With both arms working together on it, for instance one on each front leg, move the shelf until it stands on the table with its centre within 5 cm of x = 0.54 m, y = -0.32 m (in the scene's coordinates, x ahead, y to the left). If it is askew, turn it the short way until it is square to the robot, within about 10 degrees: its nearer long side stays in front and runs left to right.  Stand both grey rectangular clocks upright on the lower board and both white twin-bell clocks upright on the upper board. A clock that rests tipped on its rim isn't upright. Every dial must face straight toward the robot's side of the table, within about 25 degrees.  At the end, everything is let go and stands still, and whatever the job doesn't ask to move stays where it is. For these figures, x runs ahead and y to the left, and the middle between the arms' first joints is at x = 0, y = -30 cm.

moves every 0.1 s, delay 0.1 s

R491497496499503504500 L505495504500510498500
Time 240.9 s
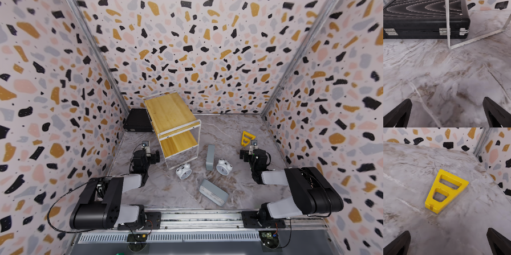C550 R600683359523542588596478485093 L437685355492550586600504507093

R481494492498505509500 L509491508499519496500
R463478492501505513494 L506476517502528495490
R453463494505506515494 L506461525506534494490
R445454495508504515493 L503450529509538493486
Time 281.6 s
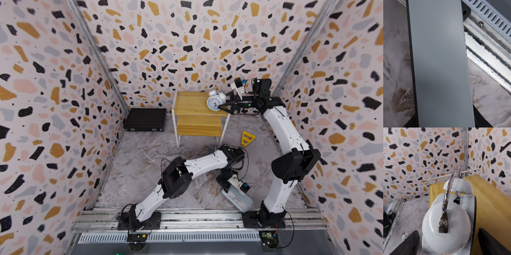C550 R536601376404519519521511597071 L553683297525588459427489433043

R503496510501525497500 L486471511503479494490
R501495504501524498500 L486473513504477492490
R501495502501524498500 L486476513504476492490
R500495499501520499500 L486481512503475492490
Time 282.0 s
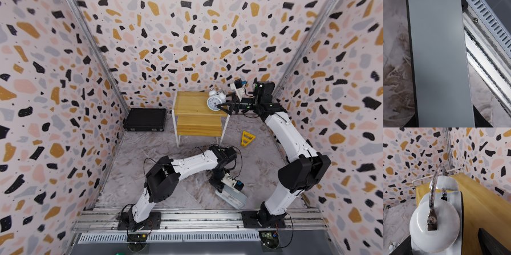C550 R536602378409521536539510591071 L543678297529589465440488421043

R500496497501516499500 L486483512503474492490
R499497497500510499500 L486485512503474492490
R498498496500504499500 L486485512504473491490
R498498496 L487485512504473491490
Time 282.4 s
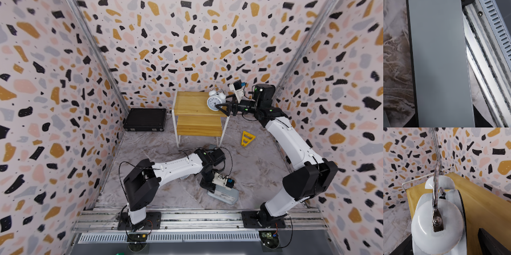C550 R536602378415523547550510586071 L531677297536590474464488407043

R498498495 L487486512504473491490
R498498495 L489488513504474491490
R498498495 L489490513505474491490
R498498495 L490493514505474491490
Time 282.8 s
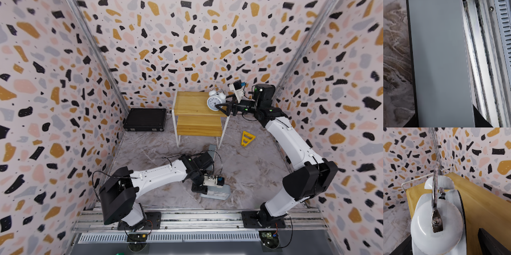C550 R536602378415523547550510586071 L520678295540590485488489401043

R498498495 L491493514505473490490
R498498495 L493497515506474490490
R499498495 L495501515506476489490
R499498496 L500508514506482491490
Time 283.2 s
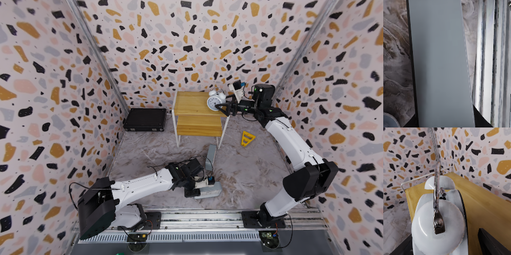C550 R536602377415523548551510585071 L511681294543590496512490401043

R500498498 L505512513505488492490
R501498499 L507508511504494495490
R501498499 L505506508503498497490
R501498499 L501500506502499500490
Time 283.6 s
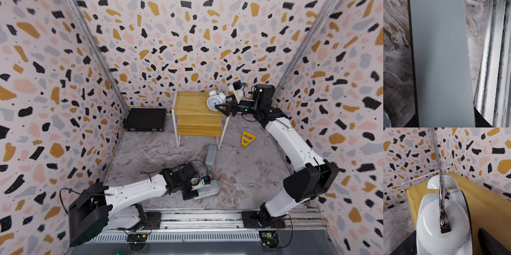C550 R536602377415523548551510585071 L511683294548588500518490402043

R501498499 L500494505
R501498499 L500495506
R500498499 L502496507
R501498499 L503496507
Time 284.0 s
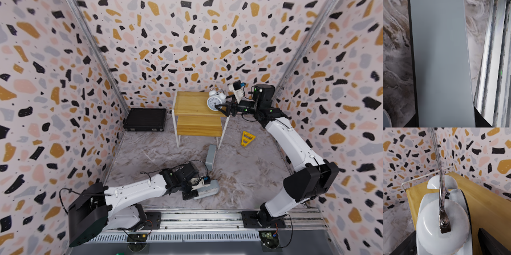C550 R536602377415523548551510585071 L511683294548588500519490402043

R501498499 L504496507
R501498499 L504496508
R500498499 L504496508503499499490
R500498499 L504496508503499499490
R500498499 L504496508503499499490
R500498500 L504496508503499499490
R500498500 L504496507
L504496507
R500498500 L504496507
R500498500 L505496506
R500498500 L505496506
L505496506
R500498500501500500460 L505496506502499498530
R500498500501500500460 L505496506502499498530
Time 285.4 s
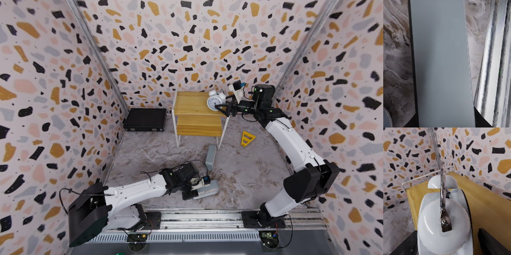C550 R536602377415523548551510585052 L510683295547588501519491402049

R500498500501500500474 L505496505501500498522
R501499500501501500482 L505496504
R501498500501501500482 L505496504
R501498500501501500482 L505497502
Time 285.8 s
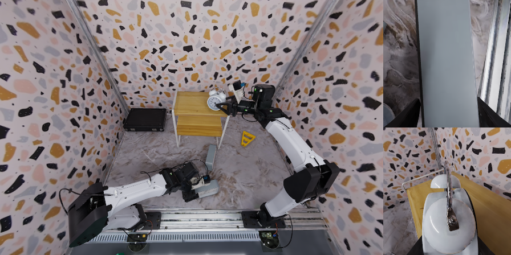C550 R536602377416523548551510585044 L510683296547588502520492402071

R500497499499496500490 L494488499499500500500
R499495497498492499490 L483478496498501503500
R500493497499488500490 L482465502500496500500
R499493499501485500490 L486456507504493496500
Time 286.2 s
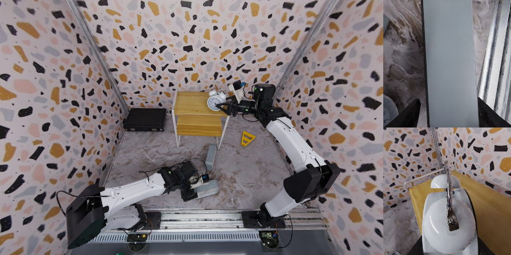C550 R535601375414525544548513587044 L507678296545589503522492403071

R502496501502485501490 L499457516509483491500
R503496501503485501490 L510460524513473487500
R502495500503485502490 L519464530516468483506
R502494500504485502490 L526462534519466479506
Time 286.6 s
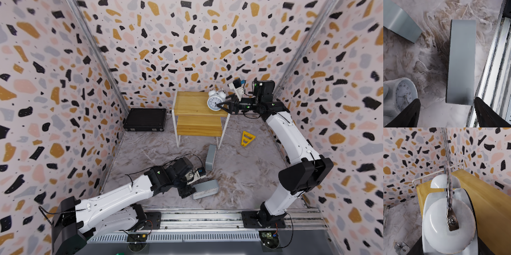C550 R536601376410526534538514591044 L507666301550584522540500408074

R502496500504486502490 L527464537521465477506
R502498499503487502490 L525467537521465476500
R502500499503487502490 L523468537522465475500
R502501499503488503490 L523467537522465474500
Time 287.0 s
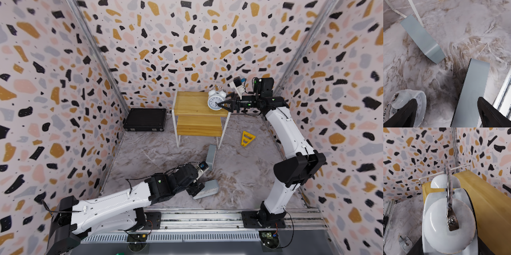C550 R536601376407526525529513595044 L514658308553567552565507424079

R502502500503488503490 L522469535521465473505
R503502501504489503490 L519469533521466473505
R502506503504490503490 L516470530521467473500
R503512502503492503490 L514471526520468473500
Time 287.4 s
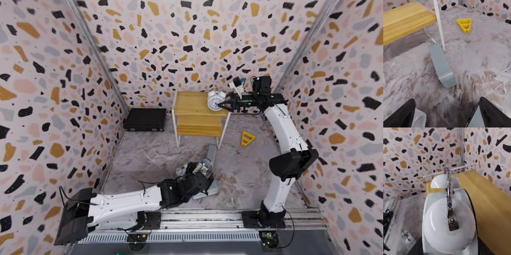C550 R536602377405525518522512597044 L521653316544546577585507447084

R503507502502494503490 L512476521517472475500
R503502503502497502490 L511478517515476477500
R502501503 L509479513511482481500
R502500503 L509480509509487483500
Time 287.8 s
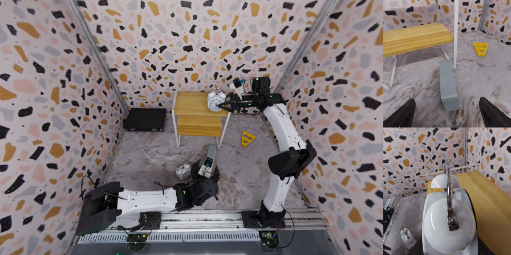C550 R536602376404524517520510598044 L524652321532530590594502466084

R503500503 L507483505506493487500
R502500503 L505489501504496491500
R502500504 L504492500502498494500
R502500504 L504494499501499495500
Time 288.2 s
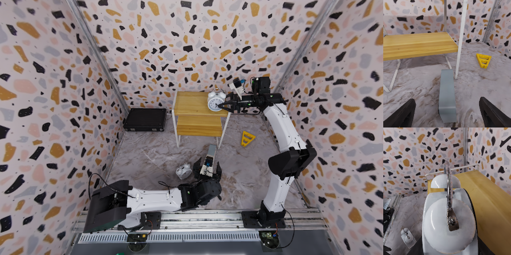C550 R536602376404524517520510598044 L526650323527523593596496473084

R503500504 L504495499501499496500
R502500504501498502490 L505495499501500496500
R502500504501498502490 L505495499501500496500
R502500505501498502490 L504495499501500497500
R502500505501498502490 L504495499501500497500
R502500505501498502490 L504495499501500497500
